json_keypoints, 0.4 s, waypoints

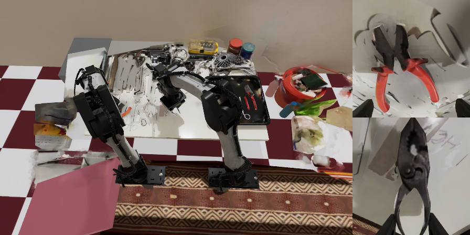R 301 67 66, -2 -1 -100, 63 -78 -1, 38. L 301 370 57, 10 6 -99, 54 84 10, 94. Camera -165 26 846, 47 3 -88, 4 -100 -2
{"right": {"points": [303.6, 67.6, 186.1, 283.2, 89.5, 66.3, 319.6, 44.5, 65.9]}, "left": {"points": [289.0, 362.9, 175.7, 331.6, 417.6, 62.4, 270.1, 322.3, 50.6]}}

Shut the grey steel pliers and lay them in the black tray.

{"right": {"points": [315.5, 31.7, 185.9, 307.7, 39.5, 66.0, 319.1, 23.1, 65.9]}}
